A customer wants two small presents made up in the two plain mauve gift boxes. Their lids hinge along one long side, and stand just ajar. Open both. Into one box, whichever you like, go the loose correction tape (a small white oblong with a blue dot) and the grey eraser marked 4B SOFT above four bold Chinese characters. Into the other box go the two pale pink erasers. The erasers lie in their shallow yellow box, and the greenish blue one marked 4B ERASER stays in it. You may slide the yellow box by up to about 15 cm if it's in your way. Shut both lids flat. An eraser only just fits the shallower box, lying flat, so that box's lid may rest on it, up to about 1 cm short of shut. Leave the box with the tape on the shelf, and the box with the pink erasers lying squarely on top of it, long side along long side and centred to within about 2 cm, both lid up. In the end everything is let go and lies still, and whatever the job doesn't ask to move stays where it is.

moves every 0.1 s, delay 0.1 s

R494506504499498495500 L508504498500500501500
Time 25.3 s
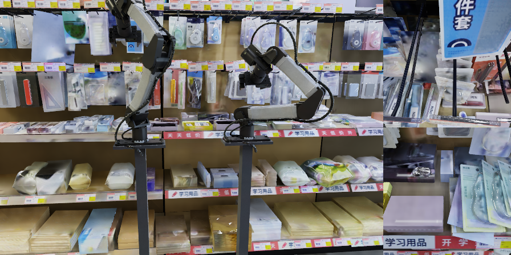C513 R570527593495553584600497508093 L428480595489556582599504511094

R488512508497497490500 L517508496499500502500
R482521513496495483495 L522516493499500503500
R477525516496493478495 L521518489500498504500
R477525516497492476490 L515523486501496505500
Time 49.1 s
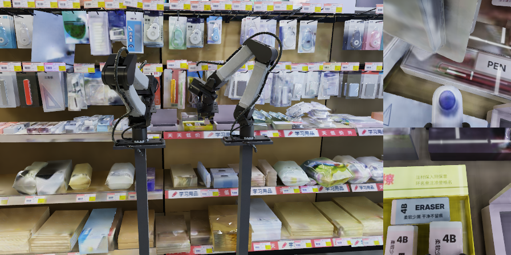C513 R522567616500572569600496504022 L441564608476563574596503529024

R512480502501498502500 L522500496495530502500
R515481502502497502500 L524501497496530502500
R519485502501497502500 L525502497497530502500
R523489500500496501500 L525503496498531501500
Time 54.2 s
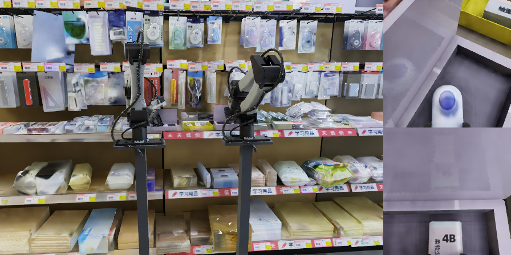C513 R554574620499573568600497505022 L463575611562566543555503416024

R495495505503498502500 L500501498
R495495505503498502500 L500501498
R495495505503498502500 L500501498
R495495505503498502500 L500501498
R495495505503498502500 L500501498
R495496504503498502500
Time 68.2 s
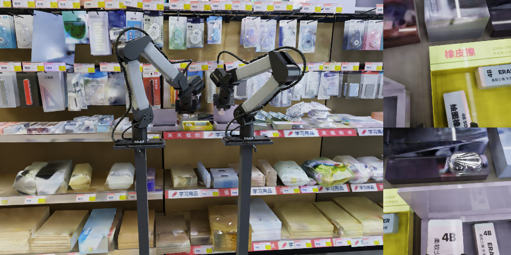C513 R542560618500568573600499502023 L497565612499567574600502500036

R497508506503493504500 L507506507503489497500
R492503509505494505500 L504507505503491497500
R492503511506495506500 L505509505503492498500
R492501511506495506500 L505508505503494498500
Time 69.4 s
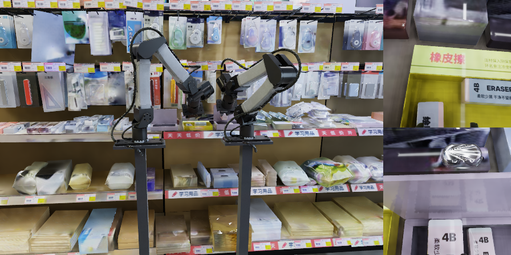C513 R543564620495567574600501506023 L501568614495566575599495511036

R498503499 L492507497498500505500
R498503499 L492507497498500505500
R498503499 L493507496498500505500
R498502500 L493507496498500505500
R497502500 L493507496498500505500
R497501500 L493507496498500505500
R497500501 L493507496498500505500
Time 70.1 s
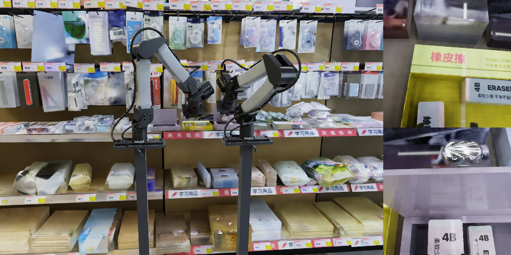C513 R543565620495568573600501506023 L501569614494566575599496511036

R498500501 L493507497499500504500
R498500501 L494506498499500504500
R497500501 L494506498499500504500
R497500501 L494506498499500504500
R498500501 L494506497499500504500
R498500501 L494506497499500504500
R497500501 L494506498499500504500
R498500501 L494506498499499504500
R498500501 L494506498499500504500
R498500501 L494506498499500504500
R497500501 L494505498499500504500
R498500501 L494505498499500504500
R498499502 L494505497499500504500
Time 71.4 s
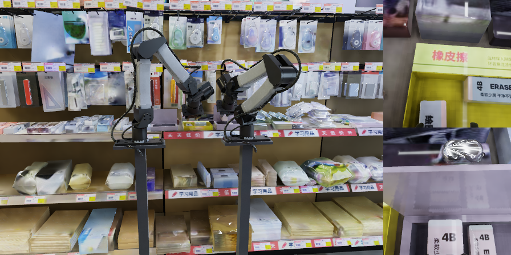C513 R543565620495568573600500506023 L501569614494566574599497511036

R497498502 L494505498499500504500
R497498502 L494505498499500504500
R499504499498500498500 L493507498499498506500
R500510496495501496500 L492508497499497508500
R500514498496501497500 L493508498498498506500
R499513501499502499500 L495505498499499504500
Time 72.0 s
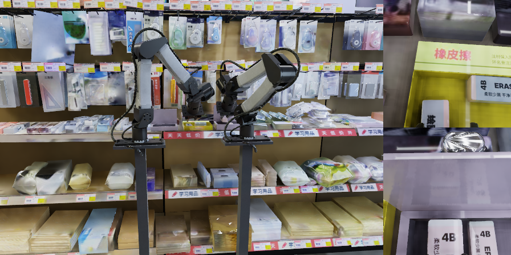C513 R543569618496572569600498508023 L500570614491567573599500513036

R500507504503502501500 L496502498
R499505505504502501500 L495506498499499503500
R498503506504502501500 L494508498498499504500
R498503506504502501500 L494511497497499505500
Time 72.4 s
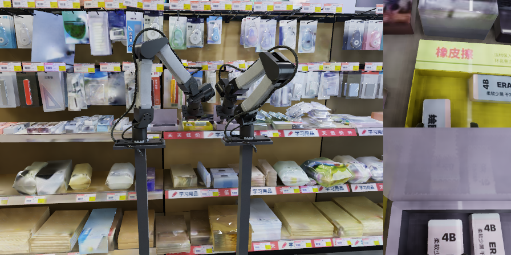C513 R543572618497573569600497507023 L500571614490567573599500513036

R499505505504502501500 L493513497497499506500
R500505504504502502500 L494514497497500506500
R499503504504502502500 L494512497497500506500
R499500505503501502500 L495509497498500505500
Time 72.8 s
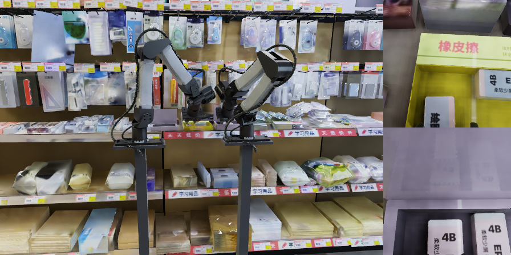C513 R543574618497572569600497507023 L500573613488569572599504513036

R499499504502501501500 L496506498499500504500
R499499503 L495506498499500504500
R499499502 L495506498499500504500
R499499502 L495506498499500503500
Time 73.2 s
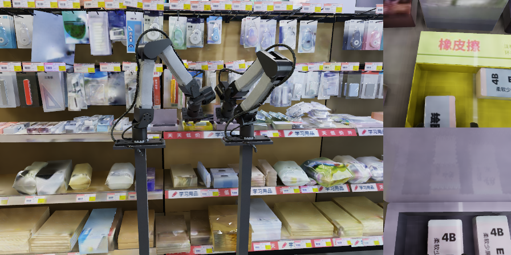C513 R543574619497571570600498507023 L499574613488569572599504513036

R500499502 L495506498499500504500
R500499502 L495506498499500504500
R500499502 L495506498499500503500
R499499502 L495505498499500503500
R499499502 L495505498499500503500
R500499502 L495506497499500503500
R500499502 L495506497499500503500
R500499502 L495506497499500503500
R500499502 L495507498498500504500
R500499502 L496509498498500504500
R499499502 L496509498498500504500
R499499502 L496508497498500503500
R500499502 L496508497498500503500
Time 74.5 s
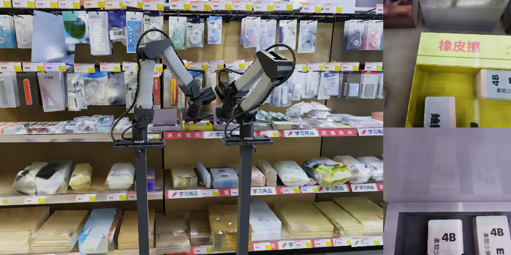C513 R543574619497571570600498507023 L499574614487568572599505513036

R500499502 L497508497497500503500
R500499502 L496508497497500503500
R499499502 L496508497497500502500
R499499502 L497508496497500502500
R499499502 L497508496497501502500
R500499502 L497508496497501502500
R500499502 L496508496497500502500
R500499502 L497508496497500502500
R500499502 L497508496497501502500
R500499502 L497508496497500502500
R499499502 L495508495497500502500
R499499502 L493507495497500502500
R500499502 L492510495497500502500
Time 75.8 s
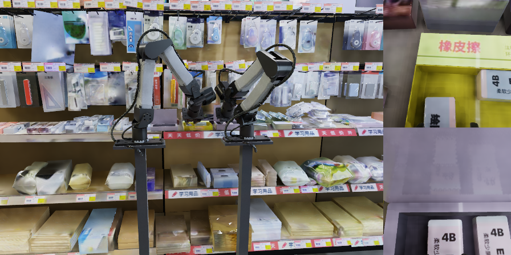C513 R543574619497571570600498507023 L499574614486568572599505513036

R500499502 L493513494497501502500
L493513494497501502500
L493512494497501502500
L493512493497501502500
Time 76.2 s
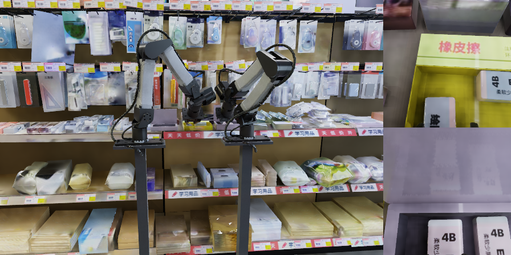C513 R543574619497571570600498507023 L499574614487567573599505514036

L493512493496501503500
L493512493496501503500
L493512493496501503500
L493512493496501503500
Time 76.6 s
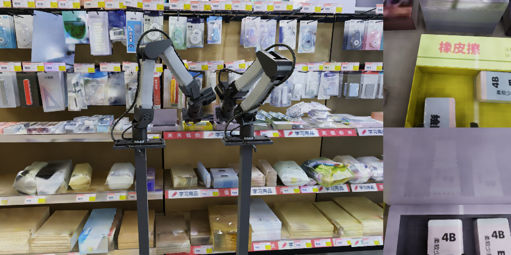C513 R543574619497571571600498507023 L499574614487567573599505514036

L493513493496501503500
L493512493496501503500
L493512493496501503500
L493512493496501503500
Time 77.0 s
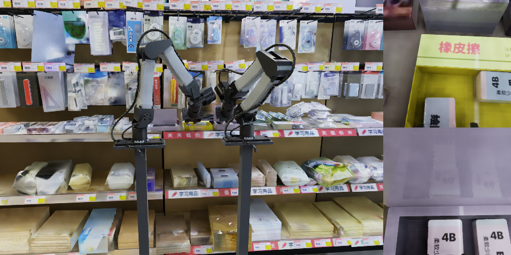C513 R543574620497570571600498506023 L499574614487567573599505514036

L493513493496501503500
L493512493496501503500
L495502495498501499500
L498492496500501496500
L498493496499501496500
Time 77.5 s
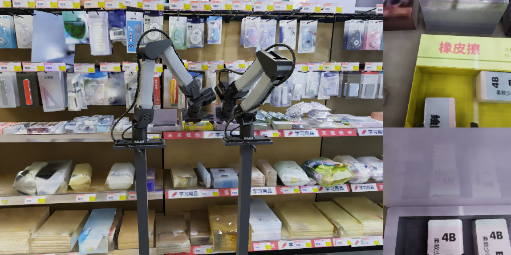C513 R543574620497570571600498506023 L499574614487567574599504514036

L498495496499501497500
L497501496498501500500
L495506496497500502500
L495508496497500503500
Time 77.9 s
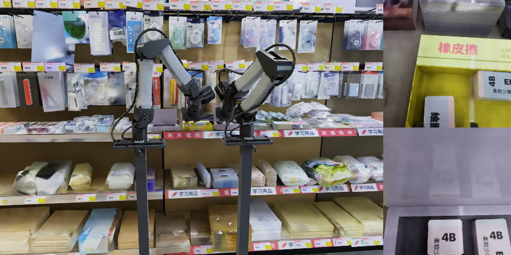C513 R543574620497570571600498506023 L500573613489567573599501513036

L494511496497500504500
L494510496497500504500
L494511496497500504500
L494513496496500505500
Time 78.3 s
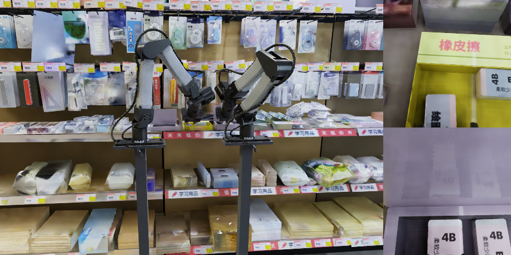C513 R543574620497570571600498506023 L499574613488567573599503513036

L494513496496500505500
L494512496496500505500
L495508496497500503500
L496503497
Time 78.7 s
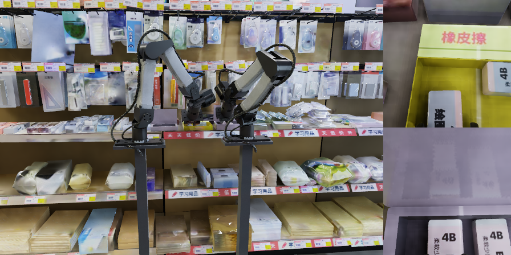C513 R543574620497570571600498506023 L499576613486569572599506513036

L497503498
L497503498
L497503498
L497503498
L497503498
L497503498
L497502498
L497503498
L497502498
L497502498
R500500500500500500514 L497502498499500501495
R500500500500500500509 L497502498499500501495
R500500500500500500505 L497502498499500501490
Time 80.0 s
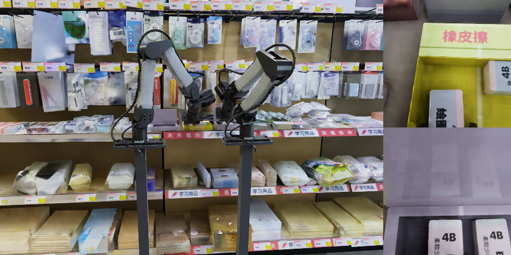C513 R543574620497570571600498506034 L498577613486569571599507513031

L499502498499500500490
L499502499499500500490
L499502499499500500490
L499502499499500500490
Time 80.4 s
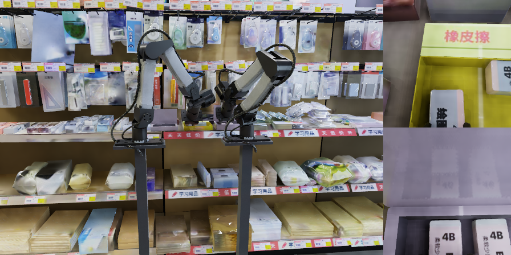C513 R543574620497570571600498506033 L498577612485569571599508513024

L499502499499500500490
L499502499499500500495
L499502499499500500495
R500490499 L499486499499500500495
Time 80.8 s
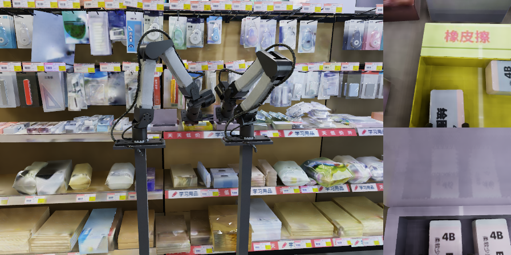C513 R543574620497570571600498506033 L498577612485569571599508513023

R500480499 L499470499499500500505
R500474500 L490464491500503497500
R499469502 L482461485502505494500
R500479500 L482469486503505494500
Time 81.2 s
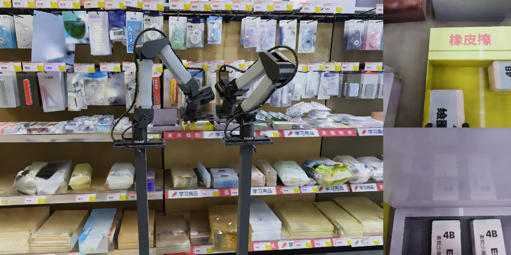C513 R543568620496569572600499506033 L495570610489570570599505511023

R498488499498501499495 L475480482502506497500
R495491499498501499495 L473486481501508498500
R493489501500501500495 L471487480502508497500
R487492505503501500491 L469485483501508496500
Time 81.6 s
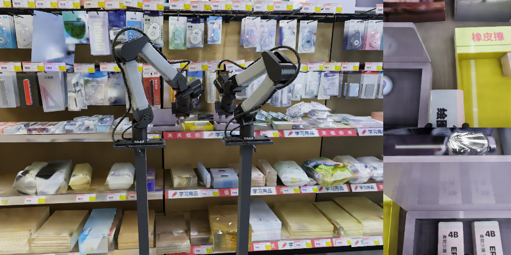C513 R541566619496571570600498507028 L486566603496571570600500505023

R483497507506502501492 L467486487500508496500
R483499508506502501500 L471490490499507498500
R485500510506503503500 L481496508495503503500
R489500510506504503500 L492501523491501507500
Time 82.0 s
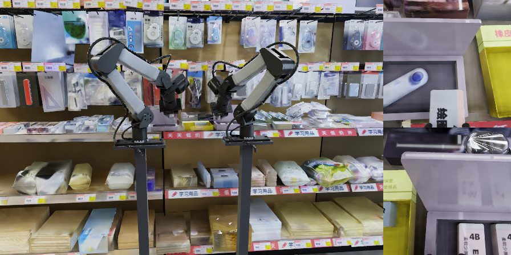C513 R536568619496570571599496510020 L476563600502571570600494503024

R490502508504504503500 L498502531490499508500
R493498507505503503500 L511495531496502501500
R496495507505503503500 L520488529503503495500
R498492507506503503500 L522487528507503493500
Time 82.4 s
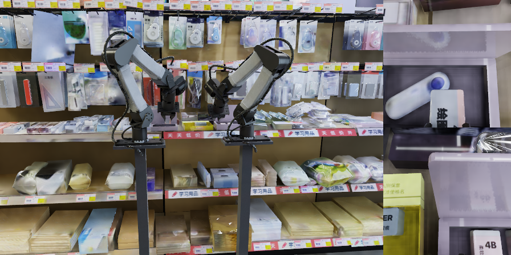C513 R533569621497569573600496508020 L472568605491581558600506507024

R499493506505503503500 L520487526507502494500
R500495504503503502500 L518485524508501494500
R501498502 L513484520508501495500
R502500501500501500500 L509485515507501497500
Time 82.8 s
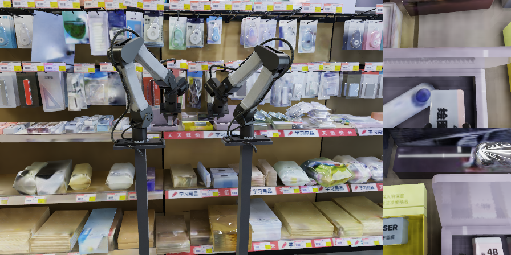C513 R533568622496566575600499506020 L475570608494582557600504506024

R502501500 L505486511506500499500
R503502499498500499500 L504488509505500500500
R503503498 L502490507505500501500
R502503498 L502489508505500500500
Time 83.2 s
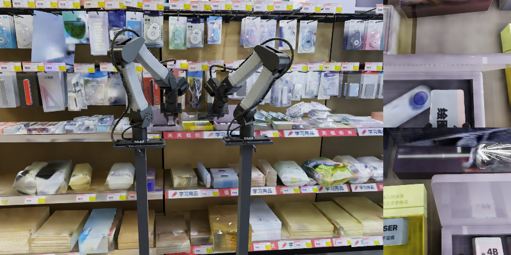C513 R533568622497566575600499506020 L475570608493582557600504506024

R501502498 L503488508505500500500
R502502498 L503488508505500500500
R503502499 L503488508505500500500
R502502499 L503488509506500500500
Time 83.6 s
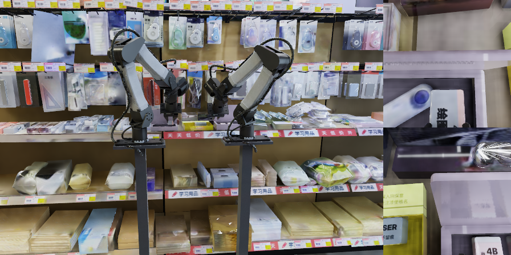C513 R533568622497566575600498506020 L475571608493582556600505506024

R502502499 L504488509506500499500
R501502498 L503488509506500499500
R501502499 L503488510506500499500
R501502498 L503488509506500499500
R502502499 L504488509506500499500
R502502499 L504488509506500499500
R502502499 L504488509506500499500
R501502499 L504488509506500499500
R499506499 L503490514506499500500
R498510500499499501500 L502493518506498500500
R498513501 L502495518505498500500
R499513501 L502497515504498500500
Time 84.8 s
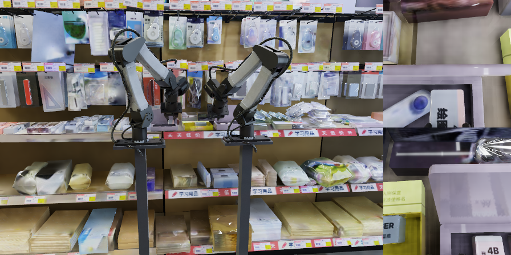C513 R533571621498567574600497506020 L475570610492581558600505506024

R497509502 L502496513504499499500
R496504502501499503500 L503495511504499499500
R495503502 L502495510503499499500
R496505502500498502500 L502495509503500499500
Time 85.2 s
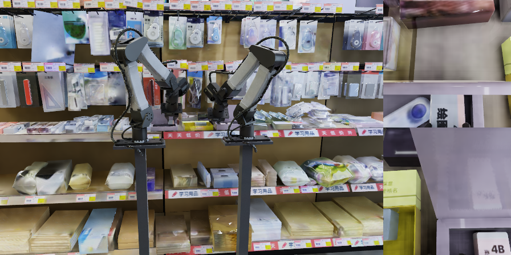C513 R533573621497567574600498506020 L475571612492581559600505507024

R498508501 L502495509503500499500
R498508500 L502495509503499499500
R497504500 L502496508503499499500
R498504499 L502495508503499499500
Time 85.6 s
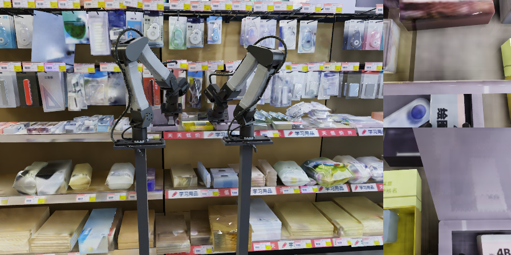C513 R533575622497566575600498506020 L475571612491580559600505507024

R499504499 L502495507503499499500
R499504499 L502495507503499499500
R499504498 L502495507503499499500
R499504498 L502495507503499499500
